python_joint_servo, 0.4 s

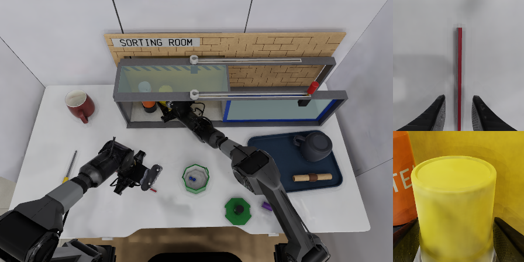R joints 37 148 -108 -11 -22 9, 548 107 48, 74 63 -24, 64 -77 -1, 66. L joints -26 87 -51 2 56 89, 231 195 62, 1 0 -100, -89 45 -1, 25. Camera 2 2 868, 45 -1 -89, 0 -100 1
right.servo_j([0.647, 2.585, -1.883, -0.198, -0.391, 0.164])
right.gripper.move(0.066)
left.servo_j([-0.456, 1.517, -0.883, 0.030, 0.983, 1.559])
left.gripper.move(0.025)

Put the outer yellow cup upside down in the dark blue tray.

right.servo_j([0.650, 2.526, -1.774, -0.215, -0.434, 0.172])
right.gripper.move(0.063)
left.gripper.move(0.026)
